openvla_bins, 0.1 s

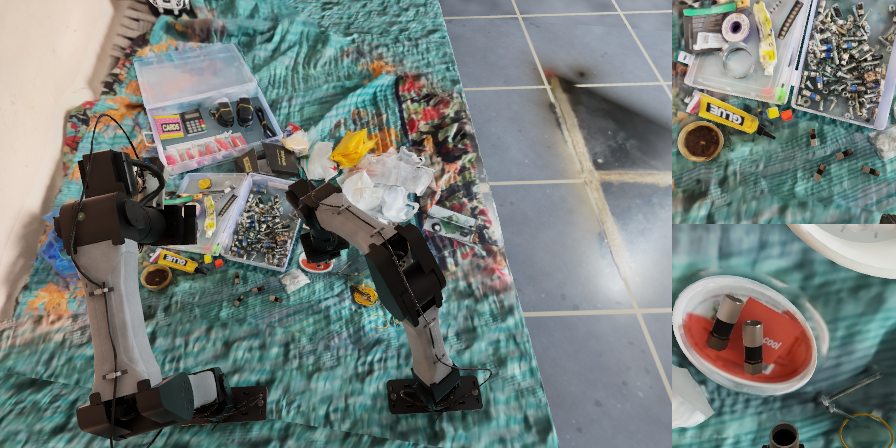R -24 82 1009, 2 51 86, 95 -27 14, 9. L -308 6 762, -1 4 100, 100 -4 2, 92. Camera 975, -2 -50 -87

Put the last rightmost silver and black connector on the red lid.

128 129 128 128 128 128 0 128 128 128 128 128 128 255
